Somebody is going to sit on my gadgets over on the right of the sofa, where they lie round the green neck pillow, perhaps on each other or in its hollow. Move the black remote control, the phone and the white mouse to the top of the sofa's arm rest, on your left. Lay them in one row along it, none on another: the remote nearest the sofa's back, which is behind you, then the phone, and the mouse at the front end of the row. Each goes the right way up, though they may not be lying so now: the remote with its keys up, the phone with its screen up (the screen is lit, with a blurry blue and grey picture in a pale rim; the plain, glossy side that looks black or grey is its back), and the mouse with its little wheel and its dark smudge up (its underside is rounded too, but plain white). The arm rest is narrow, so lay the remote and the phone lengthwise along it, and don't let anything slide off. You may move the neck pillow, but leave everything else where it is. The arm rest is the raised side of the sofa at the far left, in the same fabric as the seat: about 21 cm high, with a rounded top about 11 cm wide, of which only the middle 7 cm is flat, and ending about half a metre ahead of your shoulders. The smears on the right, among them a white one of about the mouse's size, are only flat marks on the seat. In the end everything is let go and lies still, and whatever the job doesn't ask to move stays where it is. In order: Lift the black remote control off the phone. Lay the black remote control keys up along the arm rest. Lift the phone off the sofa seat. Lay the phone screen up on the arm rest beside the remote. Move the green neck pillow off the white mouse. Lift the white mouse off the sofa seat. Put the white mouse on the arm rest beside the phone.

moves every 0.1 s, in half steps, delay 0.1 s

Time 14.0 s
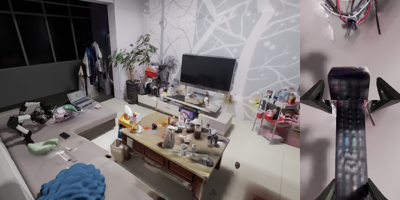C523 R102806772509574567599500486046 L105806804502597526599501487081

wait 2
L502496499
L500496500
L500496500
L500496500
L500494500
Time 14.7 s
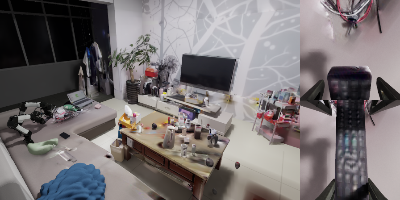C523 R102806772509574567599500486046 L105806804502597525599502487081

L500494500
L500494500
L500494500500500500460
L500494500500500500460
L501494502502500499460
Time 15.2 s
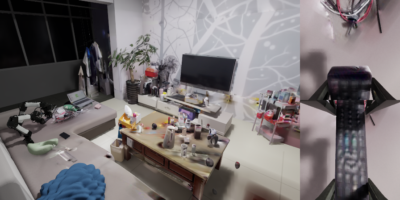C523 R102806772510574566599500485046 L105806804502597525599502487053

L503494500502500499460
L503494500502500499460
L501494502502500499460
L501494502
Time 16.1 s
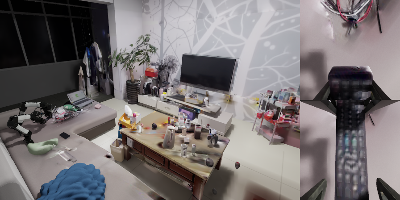C523 R102806772510574567599500485079 L105806804502597525599502487053

L501496502
L501496502
L501496502
R500496497503500500500 L502496506
R500490497506500500500 L502498509
R499478493511500498500 L503500516
R499466490516500497500 L501504523
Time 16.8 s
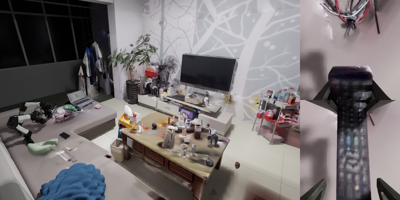C523 R102805772510573567599500485079 L106805804503597526599500487053

R502458487519504497500 L499506533
R505460485520506499500 L497512542
R517464486517512501510 L484514556498500507490
R528464487515518503510 L474518562497502508490
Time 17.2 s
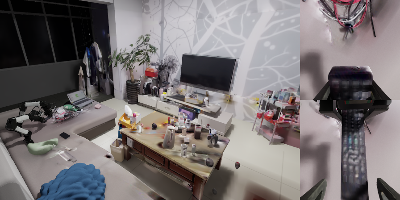C523 R102796771511564576599500485084 L107802808506596527599497487053

R546470487512530508510 L454518566495506512490
R559468489512538511505 L440516565493510514490
R579470491509548516500 L419506562493514514490
R593476492506556519500 L398498556492516512490
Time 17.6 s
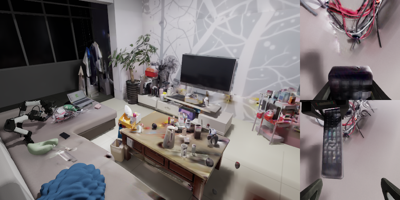C523 R109791770520560577596505471093 L099802820503596528599501486053

R607498487497566524500 L373484548492520512490
R613520482492570528500 L360474546493524511490
R619532470489576530500 L348474543492526512490
R621536460489580530500 L341478539492528515490
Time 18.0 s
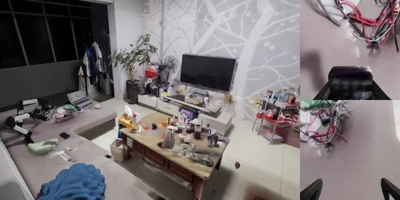C523 R127791769537565567580514442093 L078794831502596529598504480053

R617538450491582529500 L337484534489530518490
R617544442491582529500 L335488528486532517490
R615550431492582528500 L336490524486534517490
R614554427494584526500 L335490520485536516490
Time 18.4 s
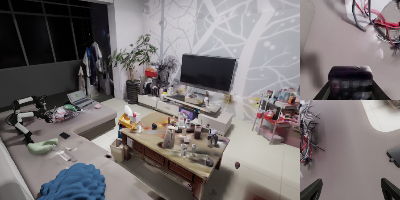C523 R146797763550573547550520416093 L051787840499595531596510474053

R610558422494584524500 L339490514485538516490
R610558422494584524500 L343488510486538515490
R611564421494586521500 L348482504488538513490
R611566421493588519500 L351470501491540511490
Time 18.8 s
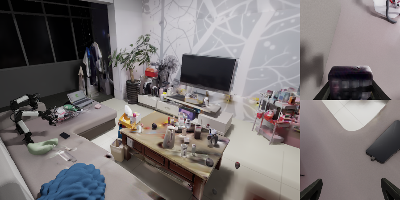C523 R164805753555580524510522403093 L022783845493596528592517465053

R602568423493584516500 L350466491492540509490
R597566425492580515500 L351468483491542511490
R581560428492572512500 L358480479491540511490
R568558432492566512500 L366488478488540508490
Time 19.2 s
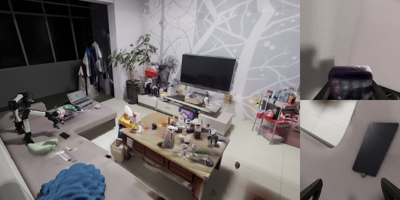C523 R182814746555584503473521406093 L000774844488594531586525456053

R548552436491556511500 L372504486488536505490
R537550439491550511500 L374516494486534502490
R521542445489540512500 L385530501485532497490
R511538448488532510500 L395534506488528495490
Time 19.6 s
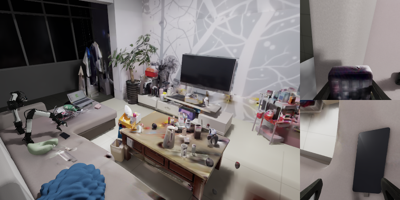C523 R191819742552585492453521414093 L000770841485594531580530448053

R498530454488524510500 L414538510489524491490
R489526459488518510500 L428538514491520489490
R486524465488514510500 L445540518491516487490
R486524465489510509500 L455544518493512485490
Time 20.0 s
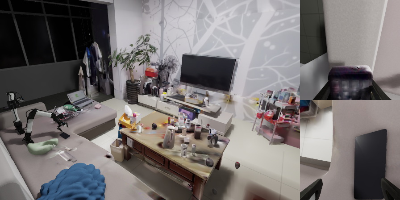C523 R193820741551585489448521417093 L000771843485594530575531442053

R484524466487510509500 L468544514493510485490
R484524466487510509500 L477540510493508485490
R485524470489508509500 L488536508494506484490
R487520479491506508500 L497534505494504484490
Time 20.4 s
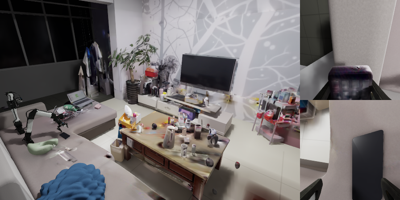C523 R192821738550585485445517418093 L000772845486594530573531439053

R491512487494502505500 L500536503493502485490
R494506492 L501536504493502485490
R496504498 L500536506494502487490
R497504500 L500536506494502487490
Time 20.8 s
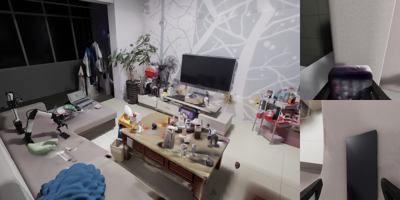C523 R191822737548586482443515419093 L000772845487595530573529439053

R497504500 L498532504495502488490
R497502500 L498524501497500490490
R497502500 L502514499498500494490
R497504500 L503506497
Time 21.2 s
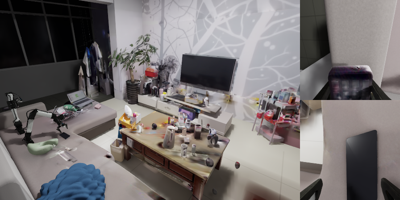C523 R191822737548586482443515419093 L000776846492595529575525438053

L505504496
L503504497
L503504497
hold
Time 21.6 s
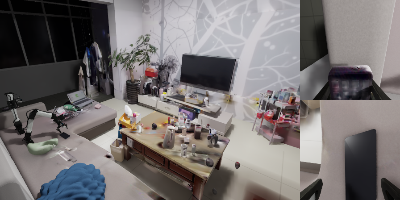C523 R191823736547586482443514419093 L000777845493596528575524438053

hold
L500496500
L500494500
L500494500
R498502501 L498498501
R498506501500500503500 L498500501
R497516500 L497506505499500498490
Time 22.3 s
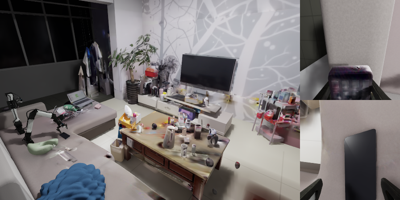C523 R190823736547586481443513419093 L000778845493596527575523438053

R498524501498500507500 L495510507
R497538500497500508500 L492514509497500500490
R496546498495500510500 L492522512495500497490
R496548498495500512500 L489530515493500495490
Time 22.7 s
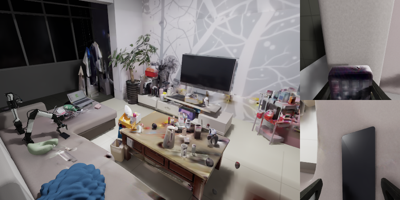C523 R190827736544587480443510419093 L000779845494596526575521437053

R494548500495500512500 L489534515493500495490
R494550500495500512500 L489528512495500497490
R497548500496500511500 L491524511495500497490
R498538501497500508500 L491522511
